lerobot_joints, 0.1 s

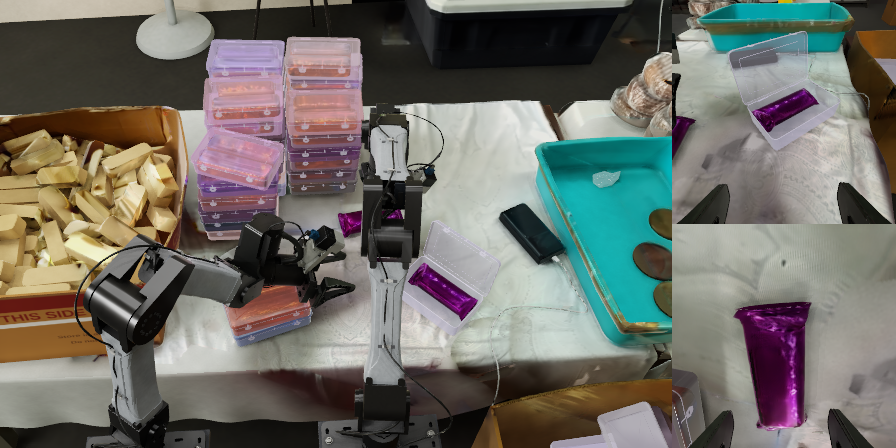R joints -6 137 123 -70 -1 77, 490 -249 74, 12 0 -99, -98 -13 -12, 62. L joints -38 102 45 30 41 19, 279 -158 130, 13 -93 -34, -99 -14 -1, 71. Camera -433 -86 1138, 63 -5 -77, -7 -100 1
{"right_j1.pos": -5.9, "right_j2.pos": 136.8, "right_j3.pos": 123.1, "right_j4.pos": -69.7, "right_j5.pos": -0.7, "right_j6.pos": 76.6, "right_grip.pos": 68, "left_j1.pos": -37.8, "left_j2.pos": 101.6, "left_j3.pos": 45.5, "left_j4.pos": 30.0, "left_j5.pos": 40.8, "left_j6.pos": 18.5, "left_grip.pos": 77}

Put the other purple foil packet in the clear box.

{"right_j1.pos": -5.5, "right_j2.pos": 137.7, "right_j3.pos": 122.9, "right_j4.pos": -69.5, "right_j5.pos": -1.3, "right_j6.pos": 75.6, "right_grip.pos": 68, "left_j1.pos": -37.8, "left_j2.pos": 101.6, "left_j3.pos": 45.5, "left_j4.pos": 30.0, "left_j5.pos": 40.8, "left_j6.pos": 18.5, "left_grip.pos": 76}
